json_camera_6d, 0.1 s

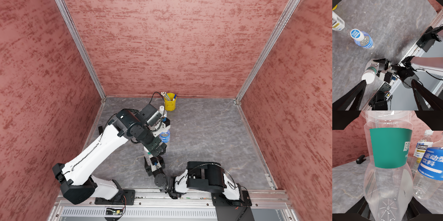R -90 264 808, -46 -65 61, 89 -36 28, 57. L -43 159 639, 35 52 78, 64 47 -61, 91. Camera 875, 2 -64 -77
{"right": {"position": [-0.090, 0.264, 0.808], "rotation": [-0.041, -0.670, -0.741, 0.888, -0.364, 0.281], "gripper": 0.057}, "left": {"position": [-0.043, 0.159, 0.639], "rotation": [0.685, -0.709, 0.166, 0.638, 0.474, -0.606], "gripper": 0.091}}

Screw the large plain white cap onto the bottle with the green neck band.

{"right": {"position": [-0.093, 0.269, 0.813], "rotation": [-0.027, -0.675, -0.737, 0.880, -0.365, 0.303], "gripper": 0.016}, "left": {"position": [-0.047, 0.159, 0.633], "rotation": [0.695, -0.704, 0.145, 0.623, 0.489, -0.611], "gripper": 0.091}}
